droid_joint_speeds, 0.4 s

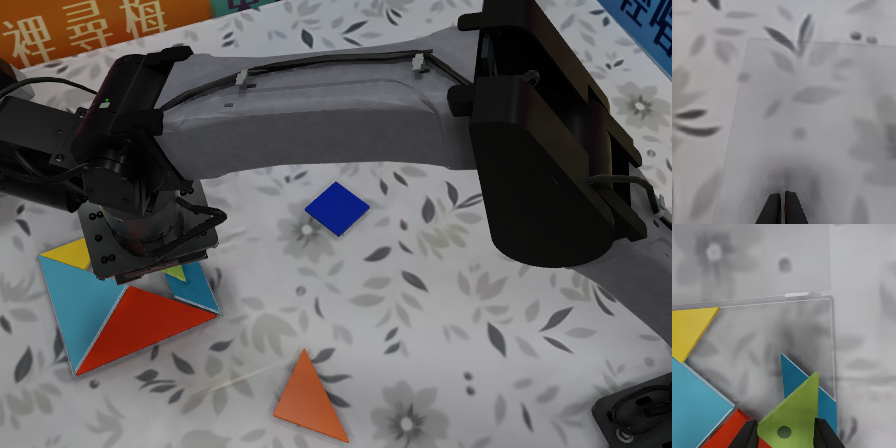R joints 60 137 120 -60 14 57, 291 117 45, 31 6 -95, 3 -100 -5, 32. L joints 5 134 99 -48 48 81, 465 226 16, 12 -72 -68, -98 -18 2, 4. Camera -77 72 608, 51 -19 -84, -33 -94 1

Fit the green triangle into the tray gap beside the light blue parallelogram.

[0.02, 0.05, 0.00, 0.01, 0.00, -0.04, 0.70, 0.00, 0.00, 0.00, 0.00, 0.00, 0.00, 0.95]
